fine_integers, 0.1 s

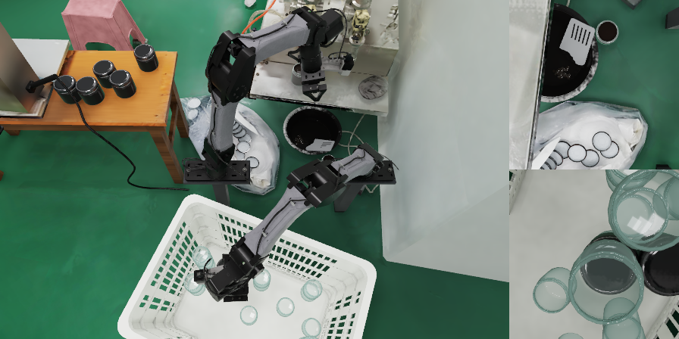R -326 181 248, -4 25 -97, 100 7 -3, 84. L 217 -76 481, -1 -26 -97, -100 0 1, 91. Camera -492 109 1302, 46 0 -89, 0 -100 0
-32579,18107,24831,-20048,-21392,-2239,8365,21703,-7634,48104,20757,-20836,2670,9119

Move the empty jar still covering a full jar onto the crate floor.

-32203,18108,24868,-20299,-21352,-2607,8458,21714,-7626,48089,20765,-20840,2662,9192
